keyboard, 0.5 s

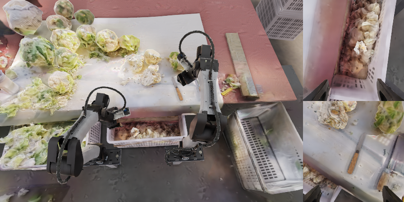R 178 705 515, -23 87 45, 81 -8 58, 83. L -181 885 335, 45 88 15, 24 4 -97, 69. Camera 945, 0 89 46, 100 0 0

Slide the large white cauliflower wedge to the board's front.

R> a17 f28 w31 i2 q14 l1 x6 L> a31 r56 w8 q14 z10
